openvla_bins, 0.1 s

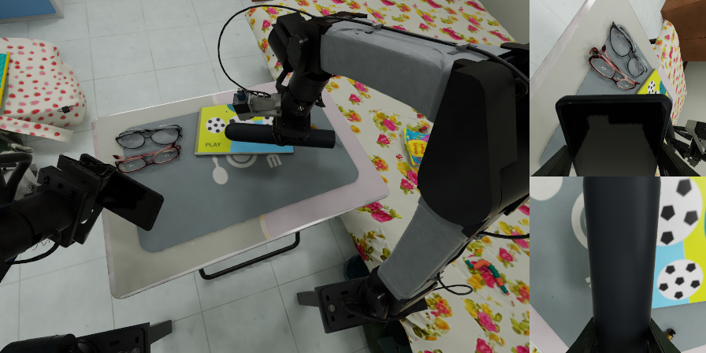R 37 -92 590, -21 40 89, 7 -90 42, 40. L -268 19 448, 16 -29 94, 46 -82 -34, 75. Camera 569, 10 -40 -91

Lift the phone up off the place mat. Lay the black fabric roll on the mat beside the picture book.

115 134 128 129 124 122 0 128 128 128 128 128 128 92
